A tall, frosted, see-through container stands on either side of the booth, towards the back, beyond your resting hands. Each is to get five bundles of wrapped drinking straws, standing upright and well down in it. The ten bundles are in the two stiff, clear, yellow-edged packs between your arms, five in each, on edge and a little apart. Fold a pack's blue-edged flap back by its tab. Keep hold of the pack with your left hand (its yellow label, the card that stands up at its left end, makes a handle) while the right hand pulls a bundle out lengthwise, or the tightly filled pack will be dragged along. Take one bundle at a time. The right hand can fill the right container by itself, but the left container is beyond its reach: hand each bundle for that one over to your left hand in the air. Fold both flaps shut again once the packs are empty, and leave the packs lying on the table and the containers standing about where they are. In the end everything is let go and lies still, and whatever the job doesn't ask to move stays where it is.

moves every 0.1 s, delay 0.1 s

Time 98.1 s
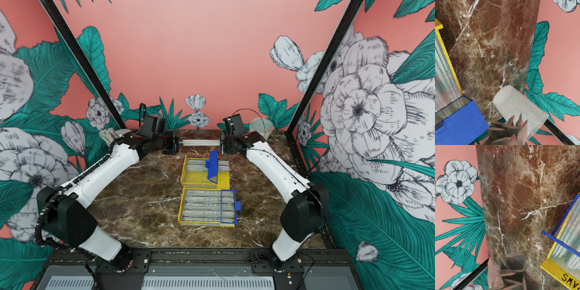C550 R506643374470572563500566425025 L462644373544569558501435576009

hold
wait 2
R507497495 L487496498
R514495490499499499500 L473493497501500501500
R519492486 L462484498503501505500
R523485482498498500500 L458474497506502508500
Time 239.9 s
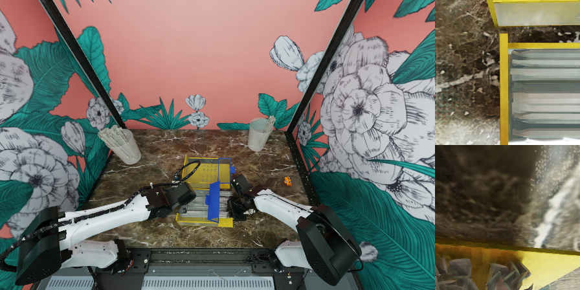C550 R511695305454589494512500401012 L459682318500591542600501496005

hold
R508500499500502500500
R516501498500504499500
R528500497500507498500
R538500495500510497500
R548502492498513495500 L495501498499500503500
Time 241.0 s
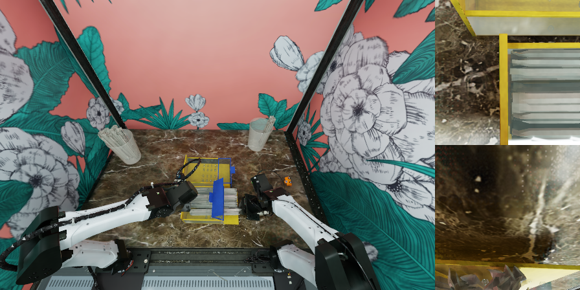C550 R527689308448585505497504400011 L465680319508590544600493496005

R552511486495501489500 L482506495498500509500
R555511486495500489500 L482506495498500509500
R550510488496500489500 L482505496498500509500
R552510488496499488500 L482505496498499509500
R553508488497497488500 L483505497499499508500
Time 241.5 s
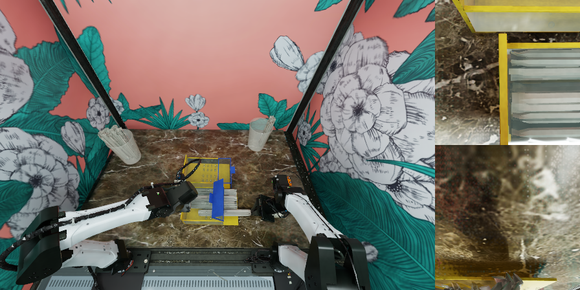C550 R542690306451587505492501400011 L462681318504591542600498495005

R543503492499496493507 L499501501
R541501494500495496500 L502501502
R500500500500500500500 L502501502
R500500500500500500507 L502501502
R495500500 L502501502
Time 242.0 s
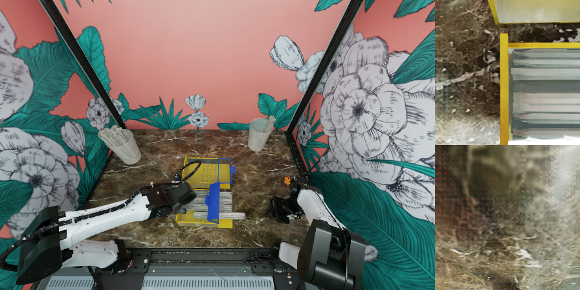C550 R554691305458591502495500400007 L459682317499591541600502496005

R504501500500504500500 L502501502
R503501499500503500507 L502501501
R501501499 L502500501
R501501499 L502500501
R501501499500502500507
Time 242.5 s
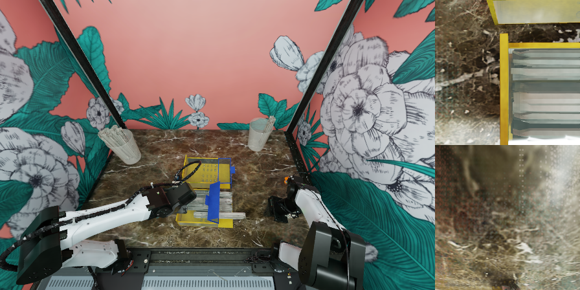C550 R554691305458591503493500400003 L459682317500591541600502496005

R501501499
hold
R500502499500501500507
R500502499
R500502499
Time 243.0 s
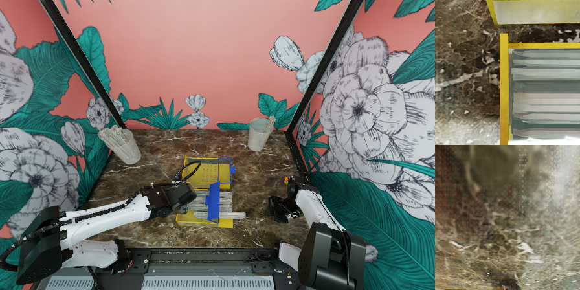C550 R555691305458591504492500400000 L459682317500591541600502496005

hold
hold
hold
hold
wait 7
R500500499500500500540
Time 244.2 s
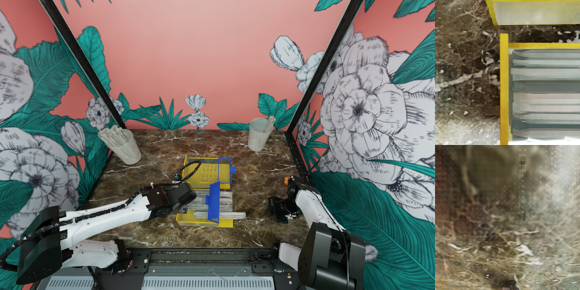C550 R555691305458591504492500400000 L459682317500591542600502496005

R500500499500500500540
R500500499500500500535
R500499500500500500513
R500499500500500500507
hold
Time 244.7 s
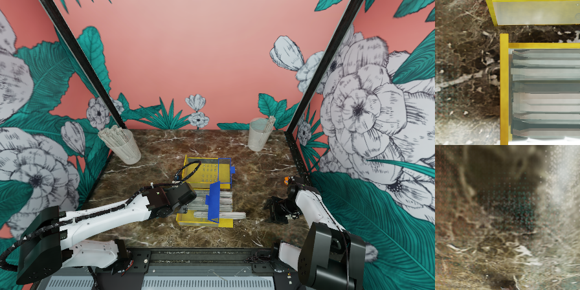C550 R555691305458591504491500400051 L459682317500591542600502496005

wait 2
R489501500
R478503500501499500500
R465505500
R459506502501499501500
R466505506
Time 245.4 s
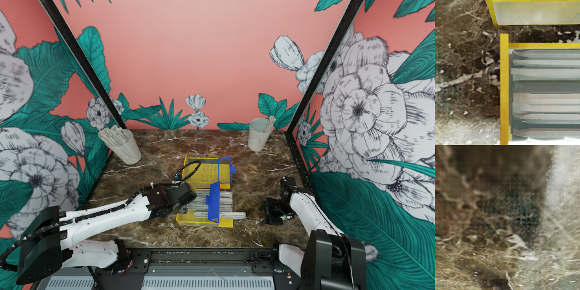C550 R546693303459591501497500400051 L459682317500591542600501496005

R467505509501504501500
R469505510502505500500
R474504508502504500500
R478503509502505500495
R481502509502505500495
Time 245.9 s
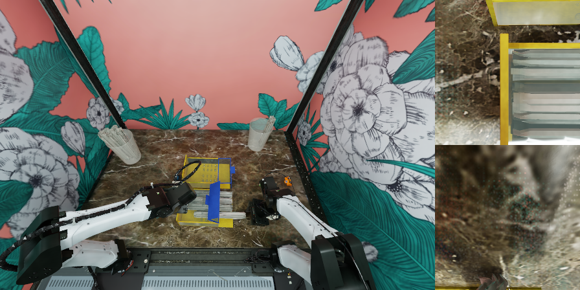C550 R535694303458591499498498400050 L459682317500591542600501496005

R482502508502503499494
R484503507501503499500
R491503507501503499500
R492503507502503499492
R492502507502502499495
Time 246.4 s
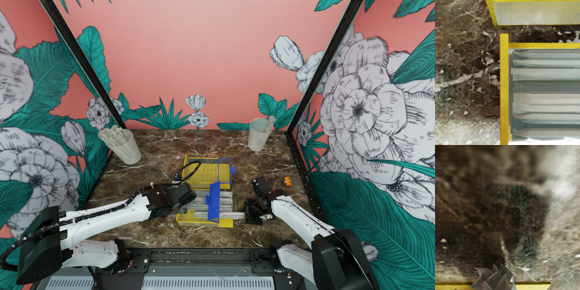C550 R529695304458591500495498400043 L459682317500591542600501496005

R490502506502501499492
R491502506502501499494
R494502506
R497501507
R498501506502500499495
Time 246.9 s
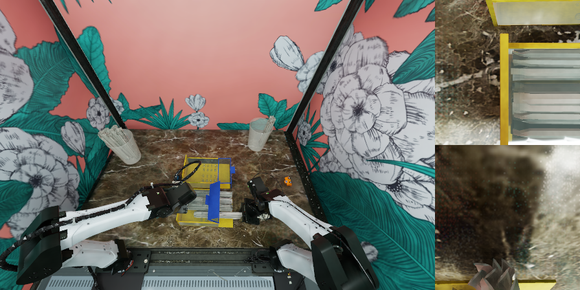C550 R526695304458591500494498400033 L459682317500591542600501496005

R499501505502500499495
R499501505502500499492
R499500505502500500492
R499500504502500500492
R499499503501499500492
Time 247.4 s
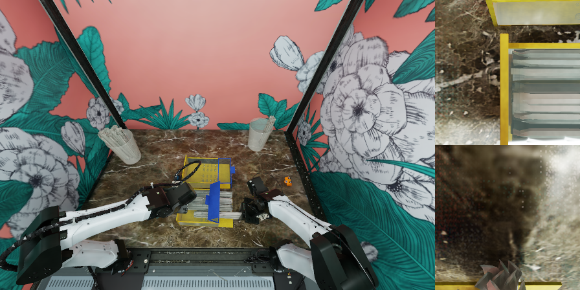C550 R526695305459591502494499400020 L459682317500591542600501496005

R499499501501499500492
R499499500500499500492
R499499500500500500493
R499499499500500500494
R499499499500500500495
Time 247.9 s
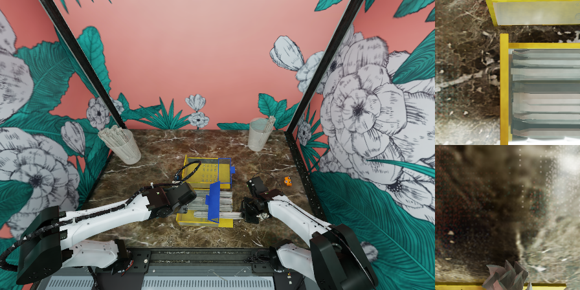C550 R526696305459591502494500400013 L459682317500591542600501496005

R499499499500500500495
R501497499500499497506
R502496499499499494500
R502496499499500494500
R503498499499500495500
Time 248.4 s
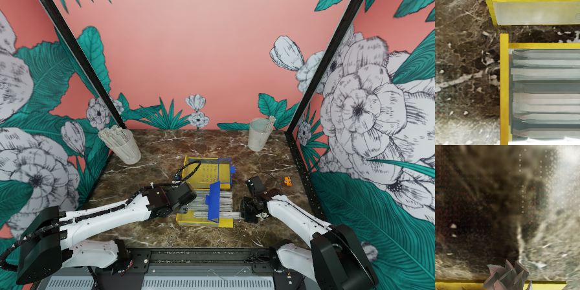C550 R526694306462593502495501400013 L459682317500591542600501496005

R503500498499501497500
R503501498
R503501499
R503501499
R503501499
R502500500
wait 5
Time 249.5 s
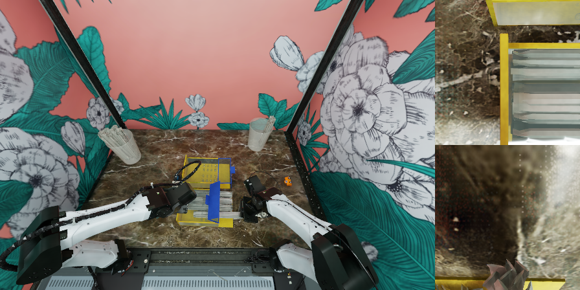C550 R526694306463593502495500400013 L459682317500591542600501496005

R506497501500500500500
R510493501501500501500
R520492500
R528492498 L498501499
R536494496501498500500 L495503497498501503500
R542497494500497499500 L491505495497501504500
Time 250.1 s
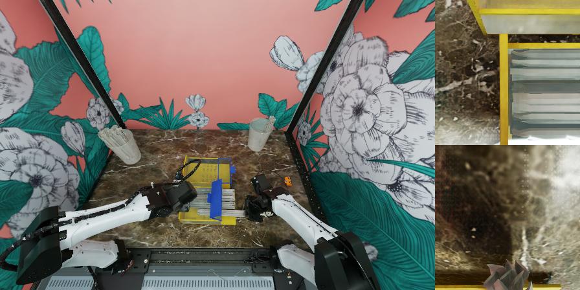C550 R532692307462592505492502400013 L462681319504590544600497496005

R533500493499496498500 L489506494497500505500
R537502491499496496500 L487507493496500506500
R542503492499495495500 L487506494497500506500
R537503494499496496500 L490505496498500505500
R540502496500495495500 L491505497498500504500
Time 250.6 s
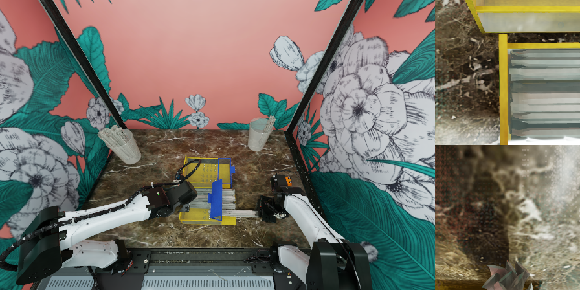C550 R546691305460592503490499400013 L462681318504590543600498496005

R543502498501495494500 L493504498499500503500
R539500501502495494500 L498502501
R540500501503494495506 L503501501
R538499499503493498500 L505501500
R530499497502494500500 L505501501
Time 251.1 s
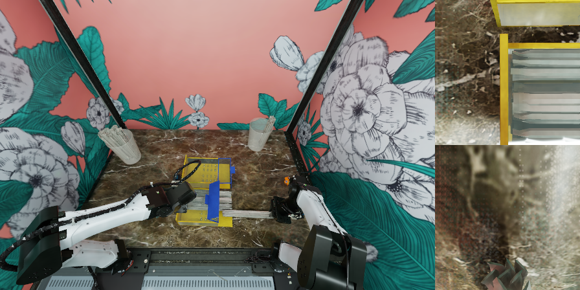C550 R563691304467594503488499401009 L459682318499591542600502497005

R522487501508489495506 L504501501
R515476504514485491500 L504501500
R510461513519483488500 L504500500
R506452520521483487500 L504500500
R501447527520484487500 L504499500
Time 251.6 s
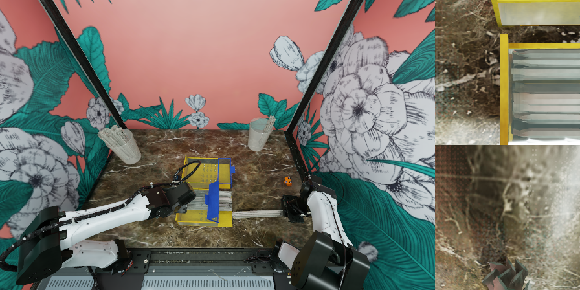C550 R571683306477597512499512401008 L459682318499591542600502497005

R497445530519484487500 L504499500
R496444532518485487500 L503499500
R497443534519486486500 L503500501
R498444536519486486500 L503499501
R499445537519486485500 L503499501
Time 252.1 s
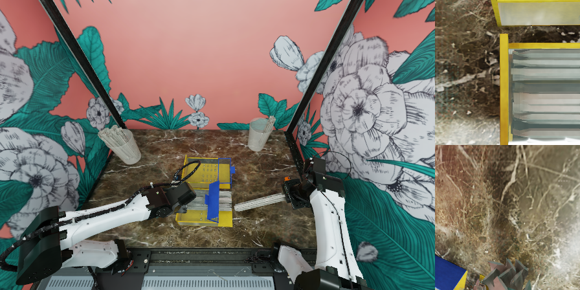C550 R570660317491595531522532408008 L459682318499591542600502497005

R500444539520486485500 L502499500
R500443541521486485500 L502499501
R501442544522486484500 L502500500
R500439546523486483500 L502500500
R500437551525485483500
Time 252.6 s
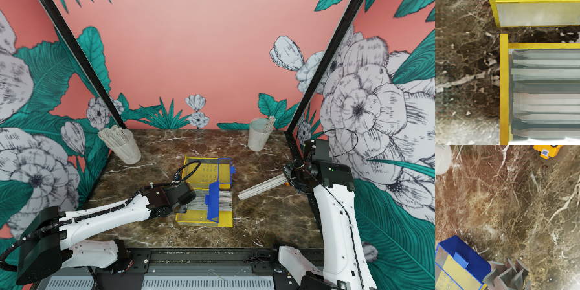C550 R569639329502587549543544421008 L459682318500591542600502497005

R500436556526485483500
R500437561527485483500
R499436564527485482500
R499436569528485482500
R499449554524488486500
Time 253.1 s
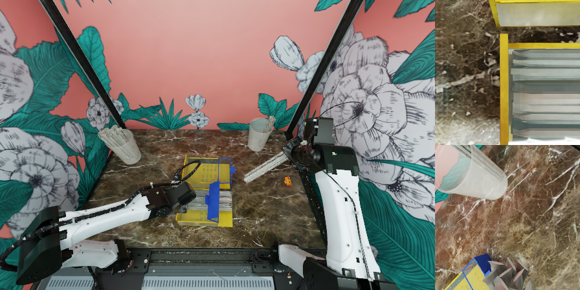C550 R569619348507573568565548442008 L459682318500591542600502497005

R499448556525488486500
R496446561526487486500
R495449553524489489500
R494446560525487488500
R494449555524488489500
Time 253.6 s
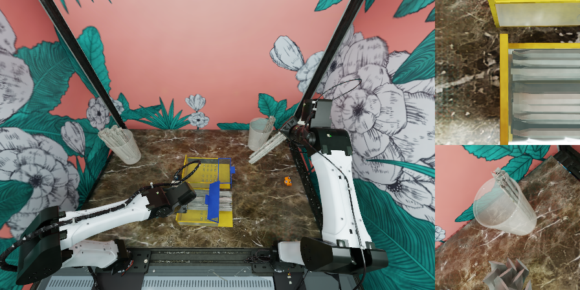C550 R569610363508562578576547455008 L459682318500591542600502497005

R494445559526487488500
R493447556526487489500
R492453543522489491500
R494450543523489491500
R496448544523489490500
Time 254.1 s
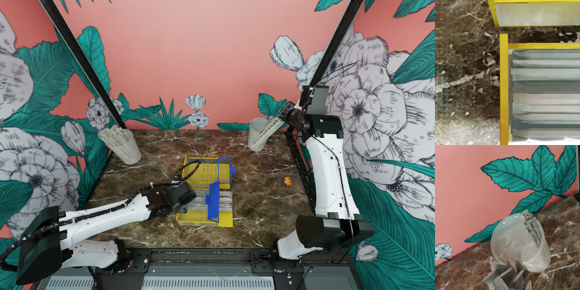C550 R570601381507550586585542469008 L459682318500591542600502497005

R497446548525488490500
R496453541522490491500
R496460537521491490500
R495462533520491489500
R495461532521491489500
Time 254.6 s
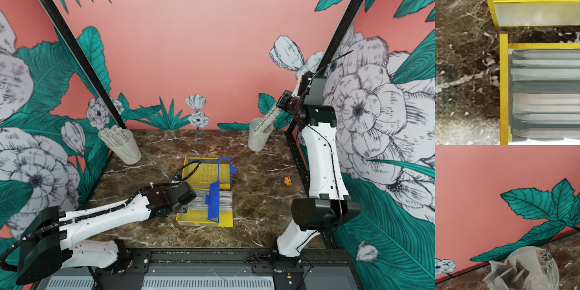C550 R569596393504541591591537480008 L459682318500591542600501496005

R494462530521492489500
R494464523519493491500
R495465520519494491500
R497466518519494490500
R497468518519494490500
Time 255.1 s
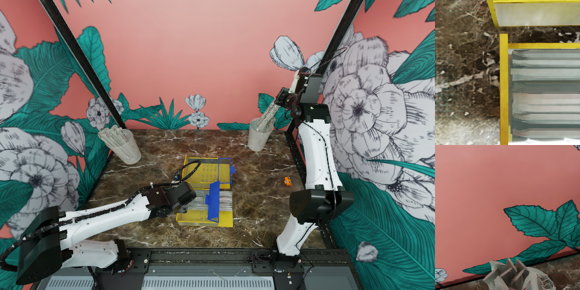C550 R570594400503535594595529486008 L459682318500591542600501496005

R497473518518495490500
R497480519517495490500
R498482519516495490500
R497480516515496491500
R497476512515496494500
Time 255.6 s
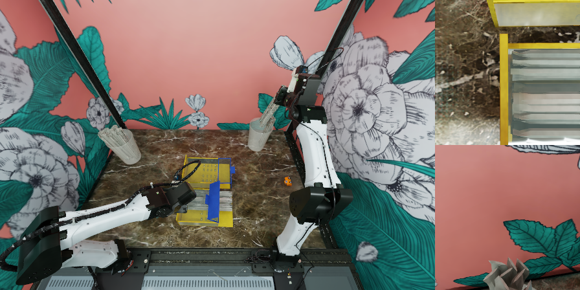C550 R570594404503528596597521491008 L459682318500591542600501496005

R497476510514497495500
R497478508512497497500
R497478507512497497500
R496478507512497498500
R497479507511497498500
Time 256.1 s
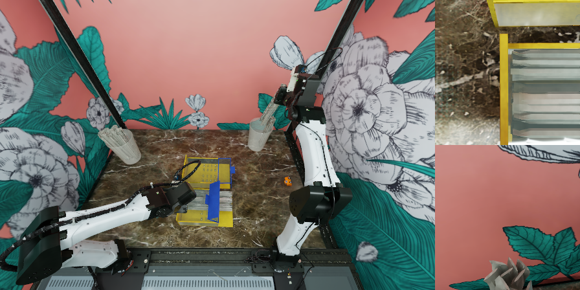C550 R570593405503525597598518492008 L459682318500591542600501497005

R497479505510497499500
R497480504509498499500
R499484503507499499500
R500489502505500500500
R500494501
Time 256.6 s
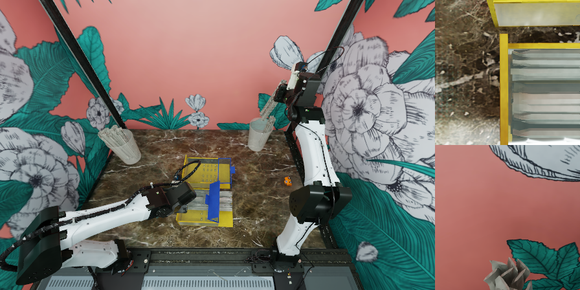C550 R569589406502518598598517495008 L459682318500591542600501497005

R500497501
hold
hold
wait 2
R500510505496499499504
R499518510493499498500
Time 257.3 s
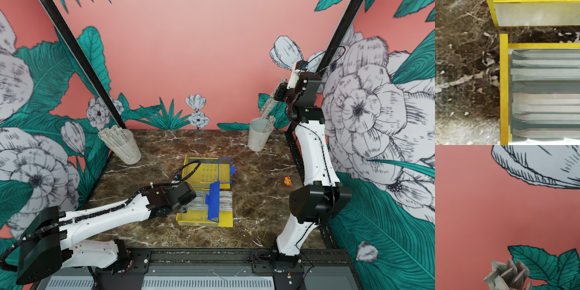C550 R569588406501516599598517496008 L459682318500591542600501497005

R495529514490498497500
R492539515488497496500
R489540512488497495500
R488541508490497494500
R489541505493498492500
